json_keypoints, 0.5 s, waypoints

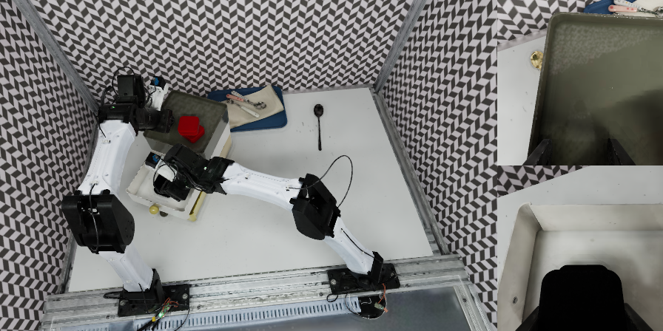R 304 244 141, 29 67 -69, 91 -41 -1, 57. L 481 243 221, 58 -21 -79, -35 -94 -1, 43. Camera -116 29 942, 49 -3 -87, -9 -100 -2
{"right": {"points": [268.7, 164.0, 223.7, 268.5, 259.6, 141.6, 338.8, 228.2, 140.9]}, "left": {"points": [412.3, 268.3, 316.1, 470.4, 213.4, 221.2, 492.6, 272.2, 221.6]}}

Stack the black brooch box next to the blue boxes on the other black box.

{"right": {"points": [273.1, 174.3, 210.2, 292.5, 261.6, 128.2, 325.6, 246.5, 128.0]}, "left": {"points": [416.2, 268.9, 295.0, 465.1, 214.4, 194.6, 487.8, 274.4, 193.6]}}
